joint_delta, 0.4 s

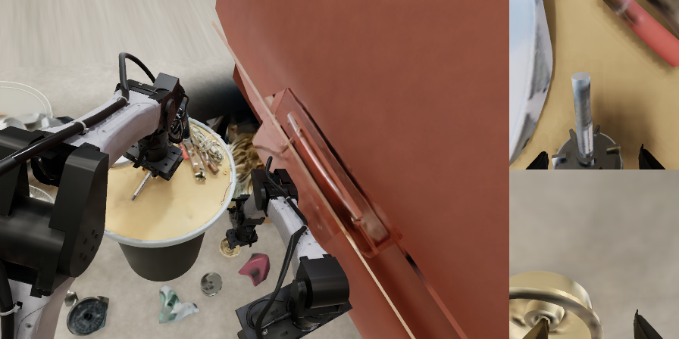R joints -16 206 118 -2 1 -13, 307 -324 30, -1 -1 -100, -7 -100 1, 57. L joints -37 136 111 -57 -4 12, 403 -56 529, 16 -3 -99, -74 -67 -10, 63. Camera -1 25 1136, 44 -41 -80, -42 -88 22

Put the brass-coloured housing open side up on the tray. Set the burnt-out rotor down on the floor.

R499525537490500499443 L500500501498499500457
